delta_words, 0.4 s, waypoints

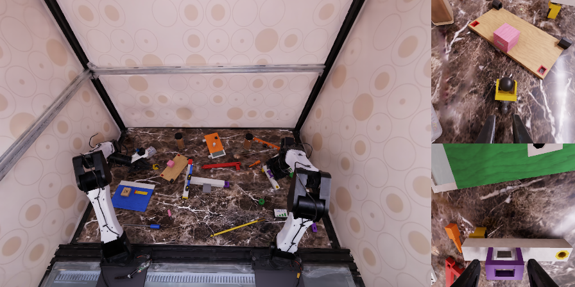R 280 823 492, -10 97 23, 39 26 -89, 52. L -391 855 558, 75 65 12, 19 -4 -98, 22. Camera 885, -1 77 64, 100 1 0

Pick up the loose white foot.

R left 3 down 11 tipaway 0 open 1 L left 2 up 20 near 2 tipnear 6 ccw 16 tipright 1 open 1
